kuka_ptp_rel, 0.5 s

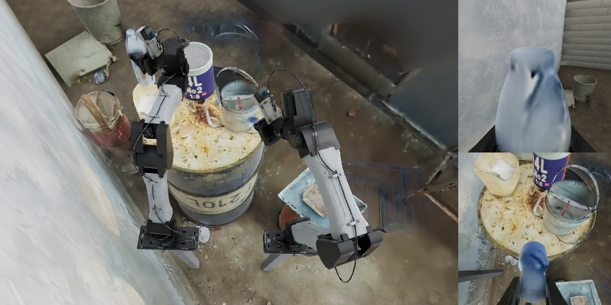R joints 19 68 83 -60 -16 -15, 278 -77 1189, 56 48 -68, 65 -76 -1, 25. L joints -4 118 102 15 -66 0, 549 333 1213, 48 88 -1, 88 -48 -2, 61. Camera -181 -3 1861, 47 2 -88, 3 -100 0

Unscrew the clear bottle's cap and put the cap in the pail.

R: GRIP(0.0)
L: PTP_REL {A1 0.40, A2 3.32, A3 -10.99, A4 14.31, A5 0.50, A6 -0.32}
L: GRIP(21.8)
